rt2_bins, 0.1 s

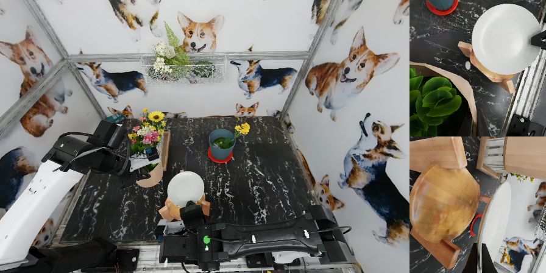R 135 -2 190, 80 21 -56, 53 20 83, 5. L 215 143 265, 17 -47 -87, -95 -32 -1, 5. Camera -60 -50 794, 64 -1 -77, -2 -100 0

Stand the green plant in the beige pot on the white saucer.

0 128 128 128 128 128 127 255 128 128 128 128 128 127 255
